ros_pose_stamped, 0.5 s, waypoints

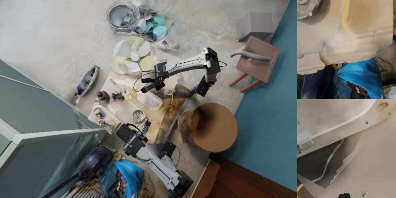R 302 -64 86, 3 6 -100, 92 -40 0, 2. L 214 279 153, -1 1 -100, -100 3 1, 16. Camera 212 169 974, 9 -14 -99, -85 -53 0
right_pose: {position: {x: 0.3025, y: -0.0645, z: 0.0857}, orientation: {x: -0.836, y: -0.548, z: -0.028, w: 0.018}}
right_gripper: {position: 0.0019}
left_pose: {position: {x: 0.2143, y: 0.2787, z: 0.1528}, orientation: {x: 0.697, y: -0.717, z: -0.005, w: 0.001}}
left_gripper: {position: 0.0156}

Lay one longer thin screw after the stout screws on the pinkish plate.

right_pose: {position: {x: 0.2933, y: 0.0267, z: 0.0610}, orientation: {x: -0.723, y: -0.690, z: -0.019, w: 0.004}}
right_gripper: {position: 0.0000}
left_pose: {position: {x: 0.2147, y: 0.2785, z: 0.1529}, orientation: {x: 0.697, y: -0.717, z: -0.007, w: 0.002}}
left_gripper: {position: 0.0160}
